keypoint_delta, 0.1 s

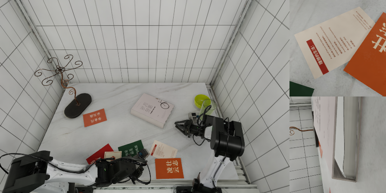R 192 829 473, -84 28 46, 24 96 -15, 27. L -5 794 249, 67 56 49, 58 2 -81, 9. Camera 876, 0 76 65, 100 0 0

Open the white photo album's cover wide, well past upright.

R487502507501505500499496501 L500500500497500504502500497
